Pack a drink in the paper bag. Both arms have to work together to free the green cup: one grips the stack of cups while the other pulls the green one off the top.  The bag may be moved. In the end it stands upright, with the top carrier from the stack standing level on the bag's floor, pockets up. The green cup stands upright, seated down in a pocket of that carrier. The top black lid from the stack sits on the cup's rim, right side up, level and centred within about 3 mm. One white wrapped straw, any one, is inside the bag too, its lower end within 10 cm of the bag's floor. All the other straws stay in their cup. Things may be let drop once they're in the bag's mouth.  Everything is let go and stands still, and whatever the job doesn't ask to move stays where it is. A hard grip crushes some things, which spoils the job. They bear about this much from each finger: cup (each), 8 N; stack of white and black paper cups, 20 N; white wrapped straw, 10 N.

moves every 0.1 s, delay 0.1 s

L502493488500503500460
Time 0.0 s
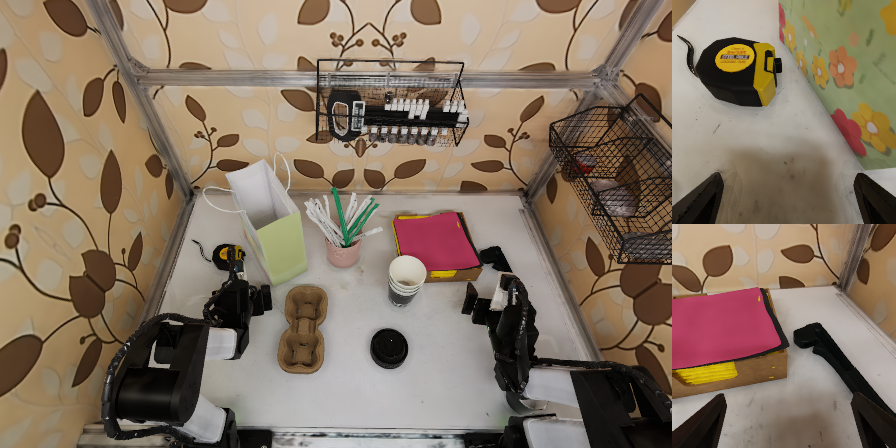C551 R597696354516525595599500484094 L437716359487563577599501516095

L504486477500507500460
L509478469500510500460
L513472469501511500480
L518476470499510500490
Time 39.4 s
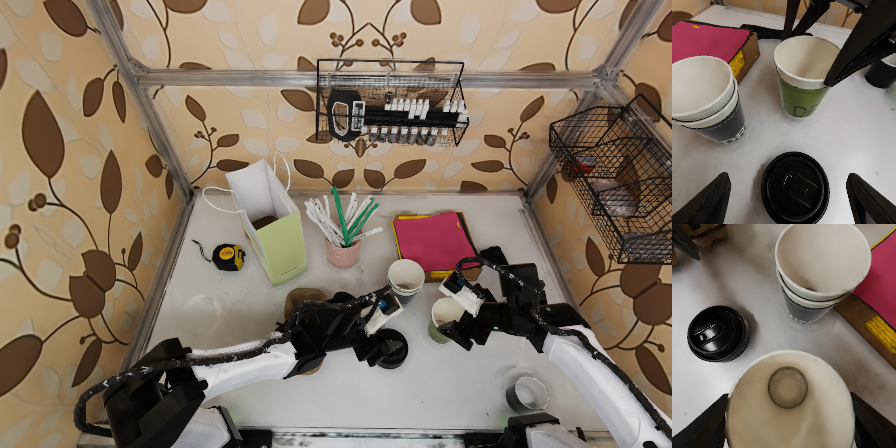C551 R566689333447575541561500579086 L530692327575558532540498408084

R503514500497502497500 L498520505496491510500
R503514499497502497500 L500522503496493509500
R503515498496502497500 L501522502497494509500
R503515498496502497500 L501520503497495508500
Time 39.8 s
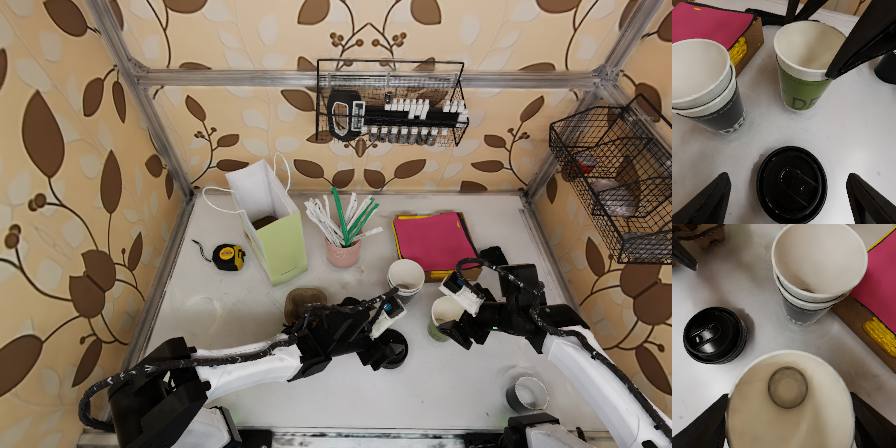C551 R566689334448574542562499579086 L530695326570562534545498411084

R502513498496501498500 L502518503498495507500
R501509499497501498500 L502517503498495507500
R501504499 L502517502498495507500
L501514503498496506500
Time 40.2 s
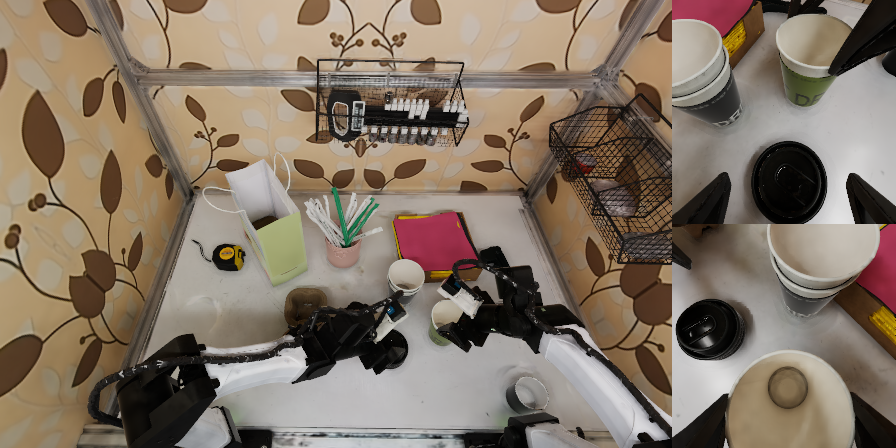C551 R566692334450577540563500578086 L530698325567565535547498412084

L500511504499497505500
L499510505499497505500
L499509505499497505500
L499509505499498505500
L499509504499498505500
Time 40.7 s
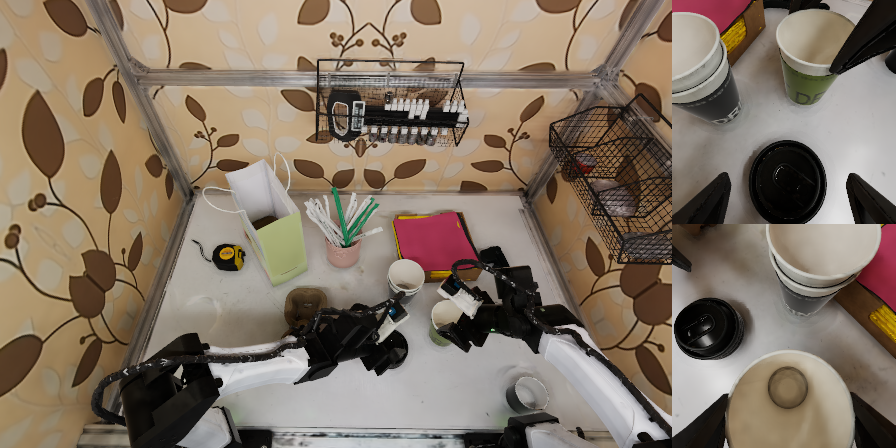C551 R566692334450577540563500578086 L531699325566566535549498413084

L499509503499498504500
L498507502500499503500
L499504501
hold
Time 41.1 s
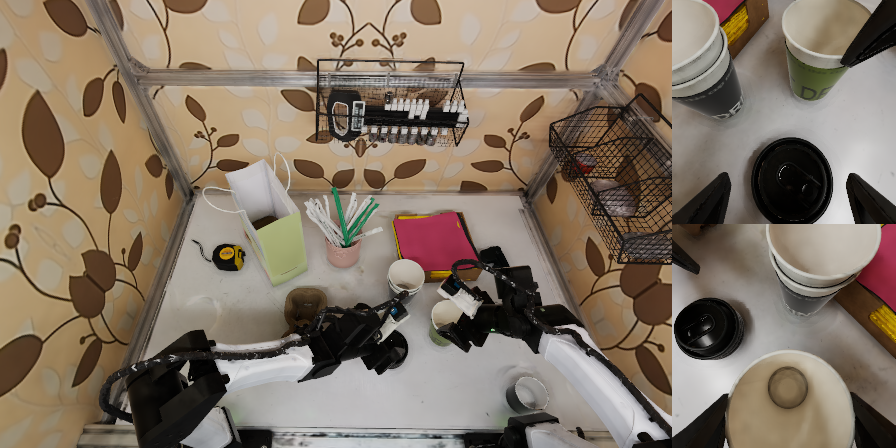C551 R566692334450577540563500578086 L530701326563569536550499413084

hold
hold
R500500500500500501508 L504506499
R499500500500500501508 L507513498
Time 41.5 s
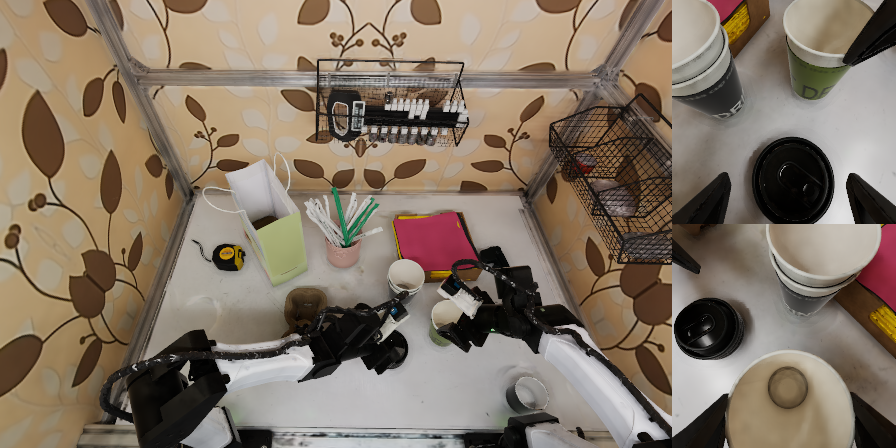C551 R566693334450577540563500578087 L530701326563569536550499414084

R504486497500500501506 L507515499
R508471494 L507513500
R511457492 L505510501501499497500
R517452491502502502500 L503511500
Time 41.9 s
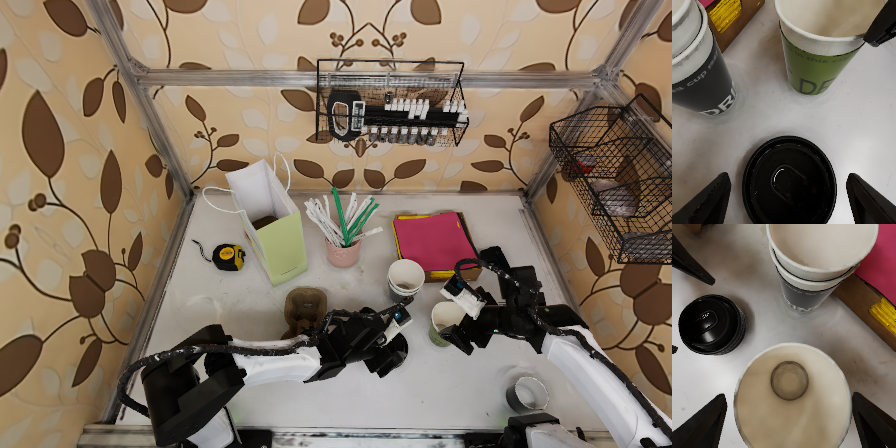C551 R568690333451578540564501577094 L532706325562571535550500413084

R522458486502505502500 L500513499
R518475484499504502500 L498511498
R520485483499504502500 L498512498
R524490484499505503500 L498513498
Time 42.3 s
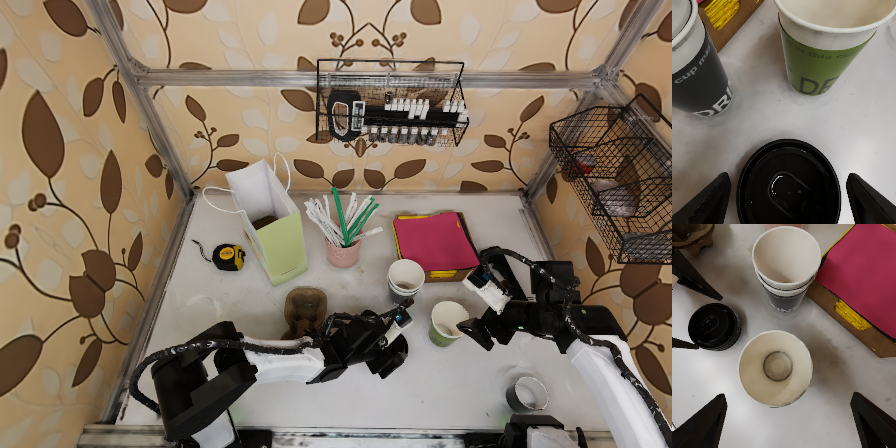C551 R575678330453575546569499572094 L533709326562570536550500413084

R532495485501508503500 L498512498
R533498485503508504500 L497509497
R518500488502503504500 L498504498
R513507488501503504500 L498502498
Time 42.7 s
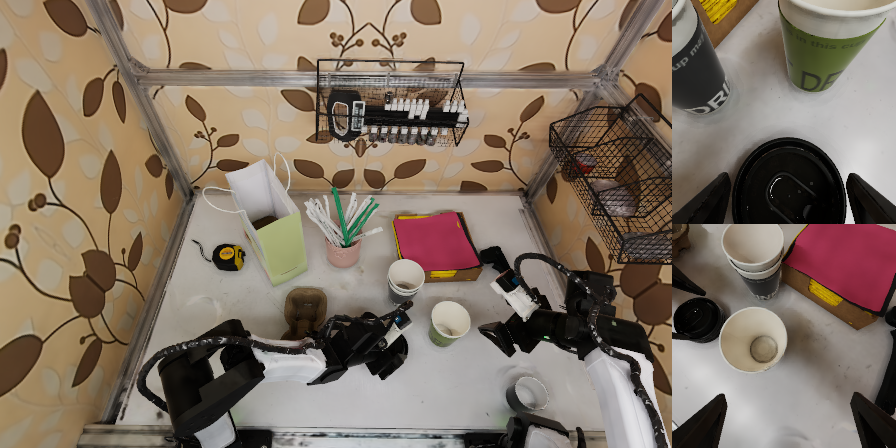C551 R588677327460574554579498561094 L533711326562570536550500413084

R510509489501502504500 L497504498
R514510490502505504500 L496504497
R509505493502502503500 L497504498
R505504495502501503500 L498501499
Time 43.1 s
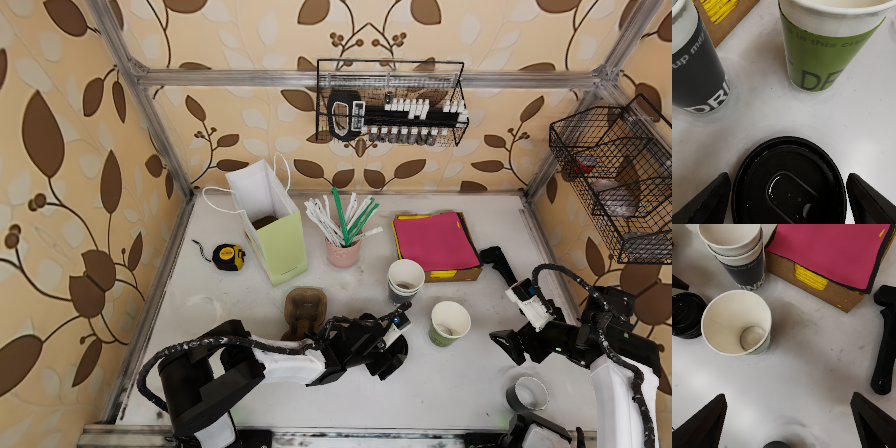C551 R594680324462572558583499555094 L533712326563569536550499414084

R504503495502501504500 L500499500
R505505495502503504500
R504504496502502504500
R502503497502502503500
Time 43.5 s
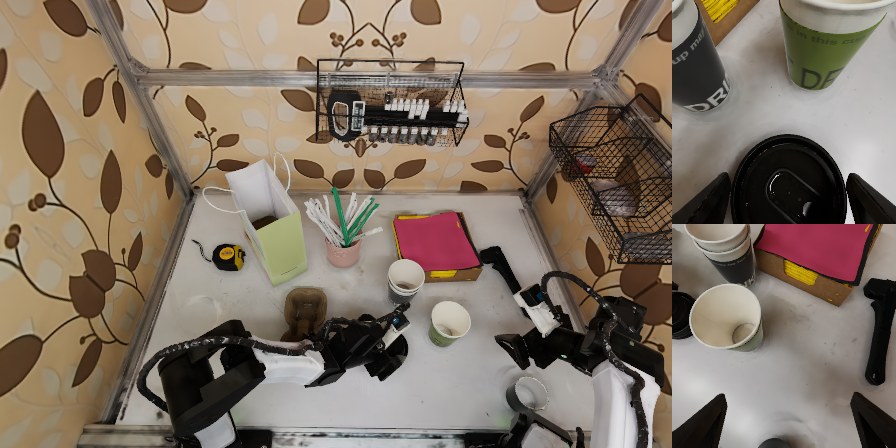C551 R597681323465571561586499551094 L532712325563569536550499414084

R503502498502502503500
R503502498502502503500
R504502499502502503500
R501501499502500502500
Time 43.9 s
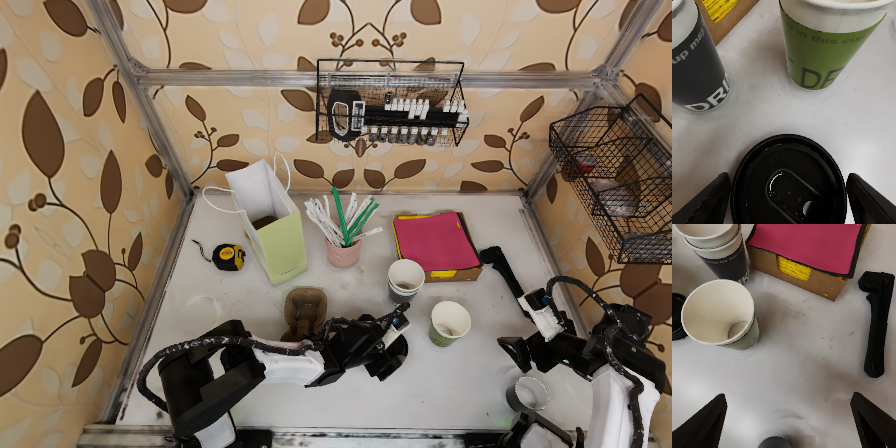C551 R599682322466570563588500547094 L532712325563569536550499414084

R499499500502499502500
R497498501502498502500
R497498501502499502500
R497498501
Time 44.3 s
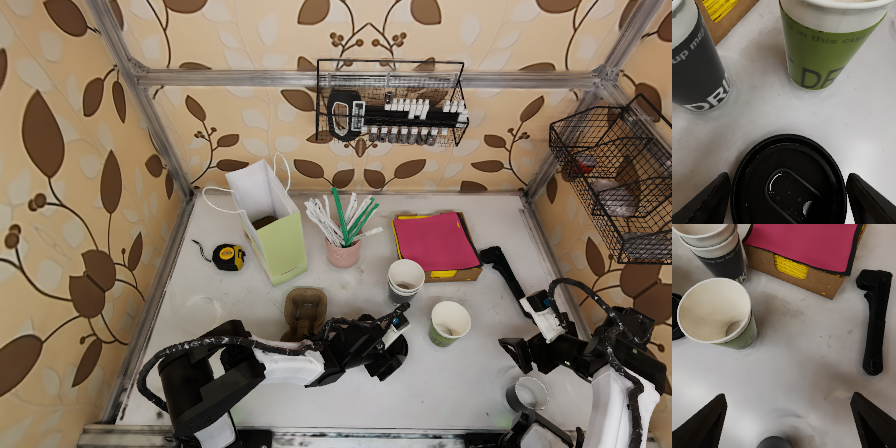C551 R599683322467569564588499547094 L532712325563569536550499414084

R497499500
R498499500
hold
hold
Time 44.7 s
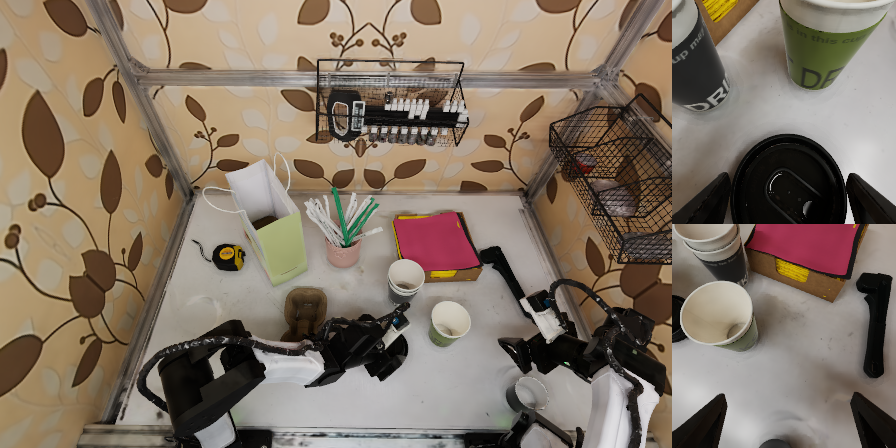C551 R599683322466568565588500547094 L532712325563569536550499414084

hold
hold
hold
L500500500500500500482
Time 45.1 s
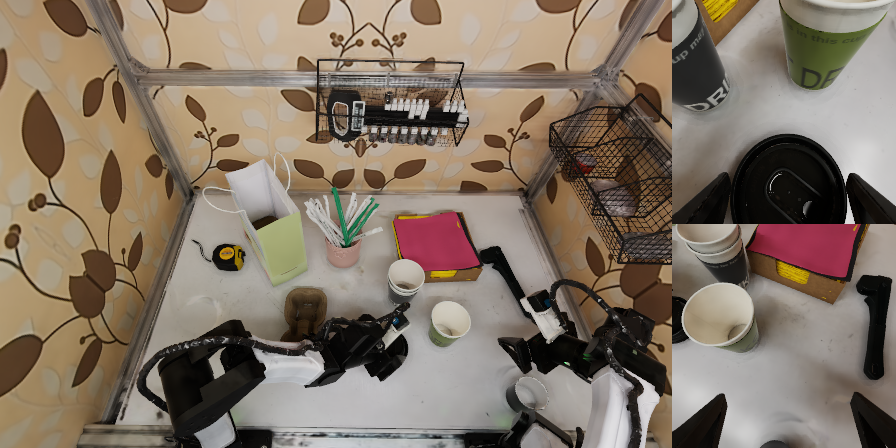C551 R599682322465567565588500547094 L532712325563569536550499414084

L500500500500500500482
L500500500500500500490
hold
hold
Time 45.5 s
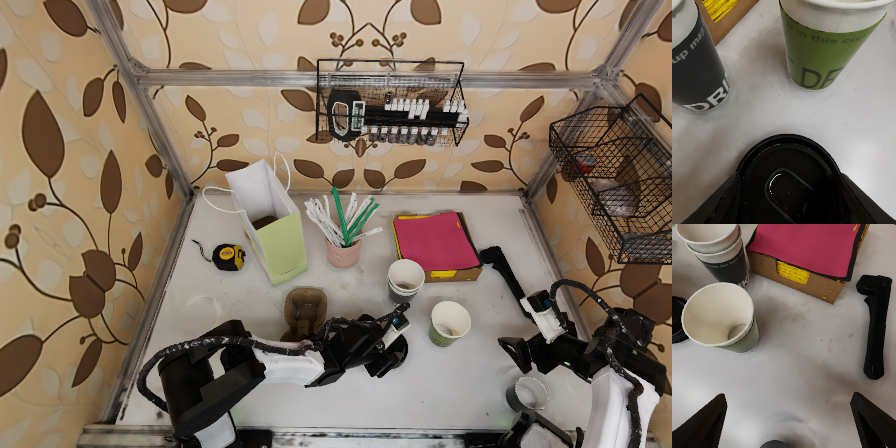C551 R599682322465567565588500547094 L532712325563569536550499414068

hold
L500489500
L500479500
L503458499500498500500
L508438501501496499500
L518425500501495499500
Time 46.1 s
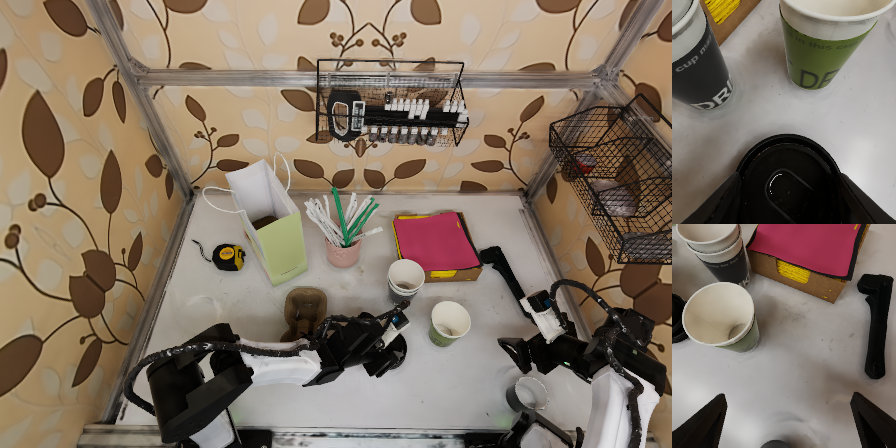C551 R599683322465568565588500547094 L532706325562570536551499414068

L521426498500494501500
L525443498499494504500
L525459500498494506500
L525480504497494507500
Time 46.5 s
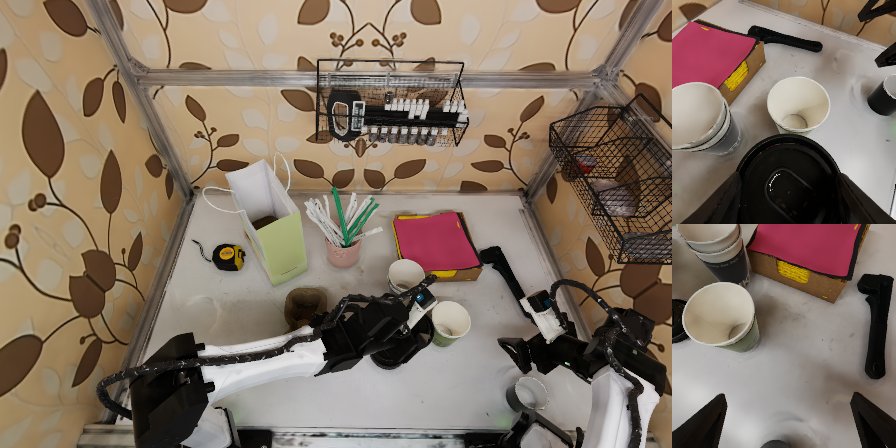C551 R599683322465568565588500547094 L543680325566564540553498415068

L523498507497494508500
L518506506497494507500
L511505504498495506500
L511502505500496503500
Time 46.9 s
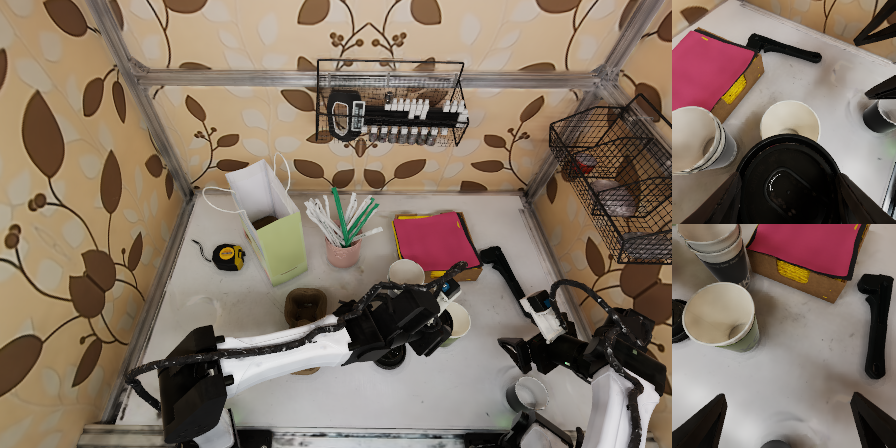C551 R599683322465568565588500547094 L550676326561568540556499417068

L512502507500497502500
L514504507501497501500
L513504507
L512502506
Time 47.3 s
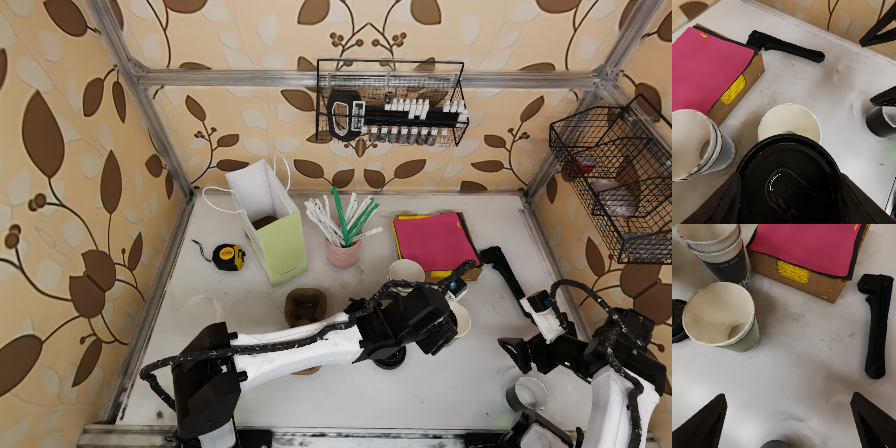C551 R599683322465568565588500547094 L553677327559569541557499418068

L513499506
L514498506
L514499506
L511499505
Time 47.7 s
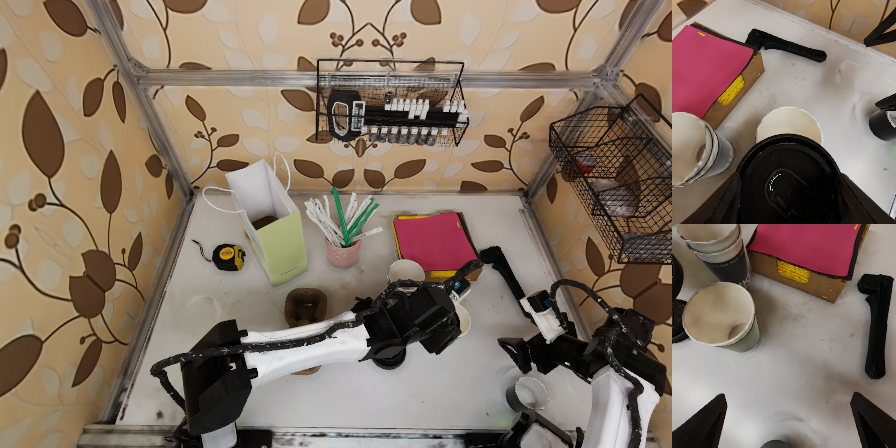C551 R599683322465568565588500547094 L555679328559570541558499418068

L509497504
L507496503
L507495503
L507496503
L507496503
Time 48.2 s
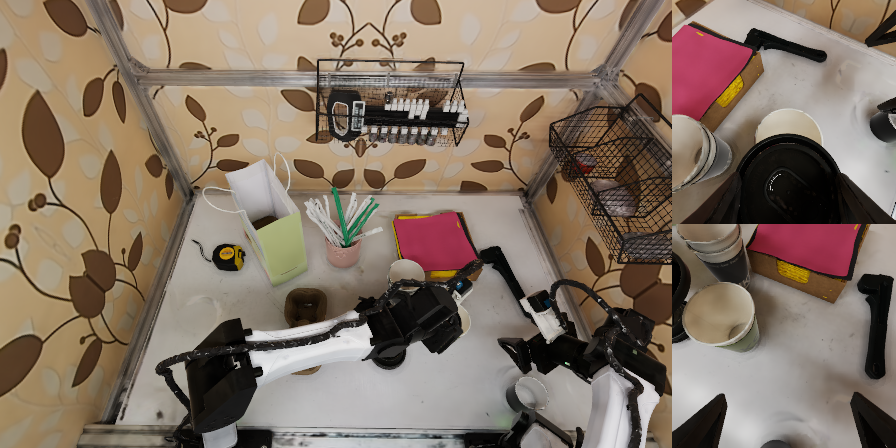C551 R599683322465568565588500547094 L556679328559570541558499419068

L505497502
L503499502
hold
hold
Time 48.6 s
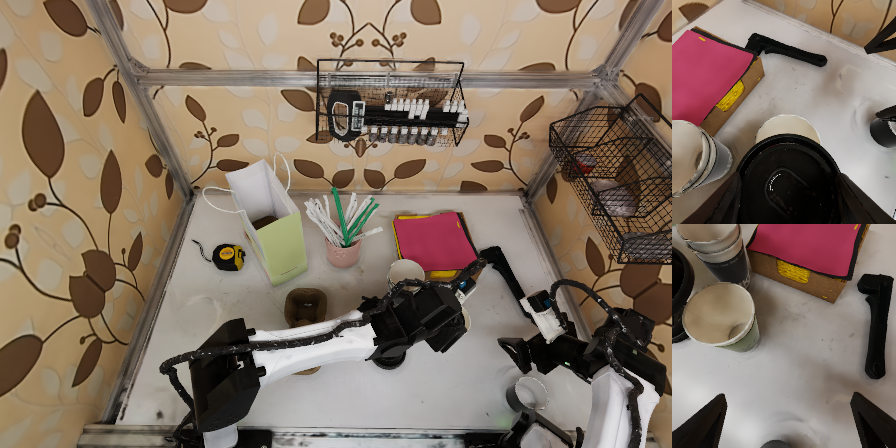C551 R599683322465568565588500547094 L558678329559569542559500419068

hold
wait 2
L504503505500499500500
L509508510
L513511512
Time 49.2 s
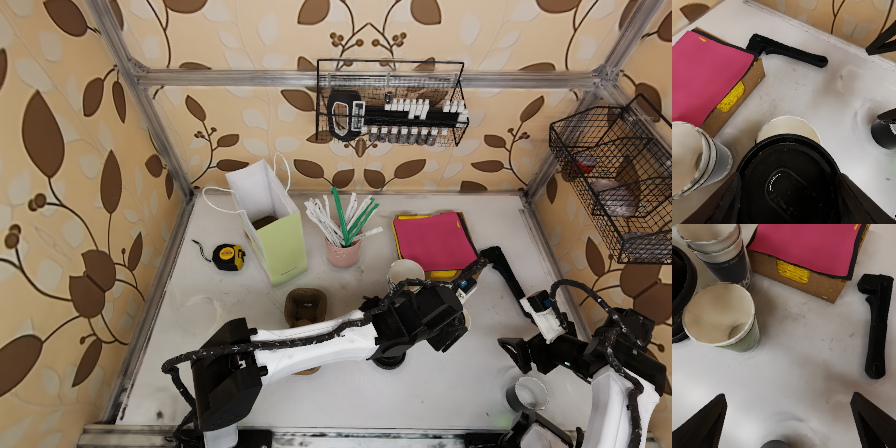C551 R599683322465568565588500547094 L558679329558569543559500419068

L514514513
L514512513
L515509514
L513506514
